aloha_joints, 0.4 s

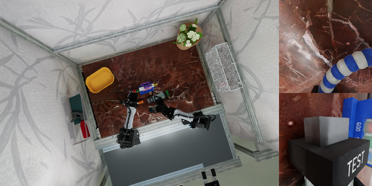R joints 59 96 38 8 26 -52, 258 -27 43, 67 26 -69, 70 8 71, 54. L joints -25 100 59 -48 -1 -89, 272 184 37, 3 2 -100, 90 -44 2, 15. Camera 285 116 1378, 5 -1 -100, -27 -96 0
[-0.435, 1.748, 1.038, -0.835, -0.024, -1.546, 0.16, 1.022, 1.676, 0.662, 0.140, 0.459, -0.909, 0.58]

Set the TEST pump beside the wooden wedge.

[-0.435, 1.748, 1.038, -0.835, -0.024, -1.546, 0.00, 1.054, 1.746, 0.714, 0.215, 0.517, -0.879, 0.44]
